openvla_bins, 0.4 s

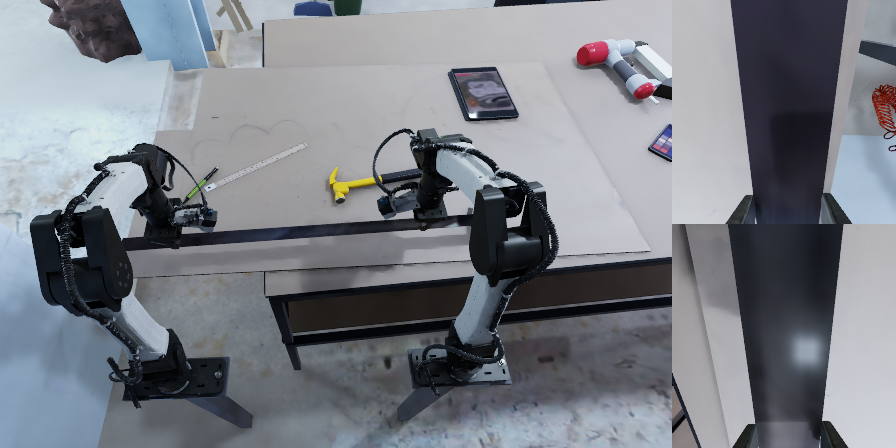R 208 -7 954, 1 55 84, -9 -83 55, 34. L -376 34 923, -1 55 83, 9 83 -55, 36. Camera 888, 1 -54 -84

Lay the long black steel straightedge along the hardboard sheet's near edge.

113 162 122 129 133 133 77 112 148 131 129 132 134 80
